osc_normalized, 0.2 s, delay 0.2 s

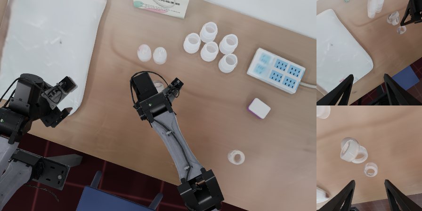R 298 5 66, 4 2 -100, -36 -93 -3, 67. L 230 266 168, 39 -26 -89, -53 -85 1, 69. Camera 208 -39 1412, 8 3 -100, 33 -94 0

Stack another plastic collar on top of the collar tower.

[0.000, 0.000, 0.000, 0.001, -0.001, 0.004, -0.49, 0.000, 0.000, 0.000, 0.000, 0.000, 0.000, -0.52]
